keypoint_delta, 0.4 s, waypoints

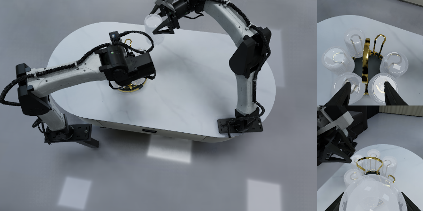R -31 552 532, -90 33 -30, -31 2 95, 69. L -151 608 417, -20 61 77, 97 -1 25, 47. Camera 854, -1 94 35, 100 2 0

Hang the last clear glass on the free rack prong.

R499503498500493502502497487 L498500500494501497503499500
